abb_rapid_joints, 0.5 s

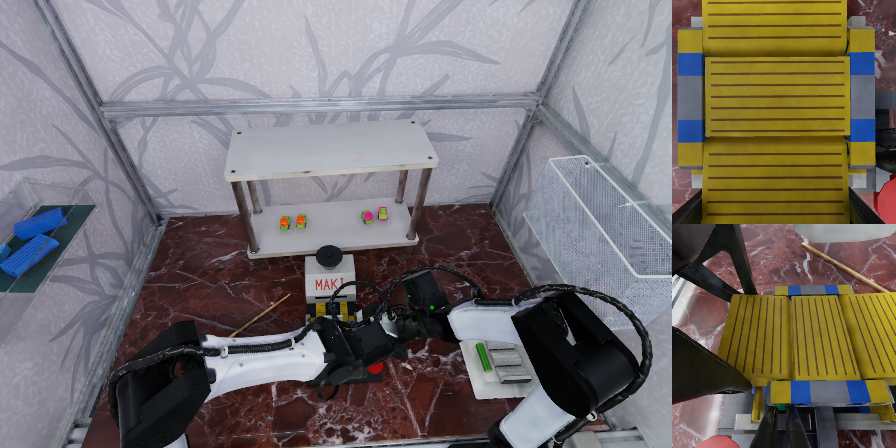R joints 24 92 37 -1 -49 -49, 235 -59 73, 0 84 -54, 100 -2 -2, 5. L joints -66 102 67 -44 -24 -66, 201 8 74, 44 0 -90, 1 -100 0, 76. Camera -116 22 828, 70 -4 -72, -6 -100 0
T_ROB_R: MoveAbsJ [23.6,92.2,36.5,-1.0,-49.5,-49.3], vmax, fine, tool0;
T_ROB_R: g_MoveTo 4.6;
T_ROB_L: MoveAbsJ [-66.0,102.2,67.5,-43.9,-24.5,-65.6], vmax, fine, tool0;
T_ROB_L: g_MoveTo 75.8;

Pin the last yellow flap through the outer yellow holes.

T_ROB_R: MoveAbsJ [24.2,92.6,36.0,1.8,-48.8,-48.6], vmax, fine, tool0;
T_ROB_R: g_MoveTo 3.1;
T_ROB_L: MoveAbsJ [-65.8,102.3,67.7,-44.2,-24.5,-65.2], vmax, fine, tool0;
T_ROB_L: g_MoveTo 87.9;
